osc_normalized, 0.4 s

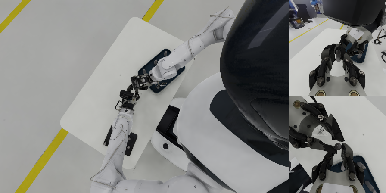R 372 -20 124, 45 56 -69, 78 -63 0, 20. L 376 -9 166, 31 -95 -9, -95 -31 0, 14. Camera 212 137 972, 10 -15 -98, -84 -54 0

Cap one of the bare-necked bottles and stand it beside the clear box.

[0.000, 0.000, 0.000, 0.000, 0.000, 0.000, 1.00, 0.001, -0.002, -0.012, 0.000, 0.000, 0.000, 1.00]
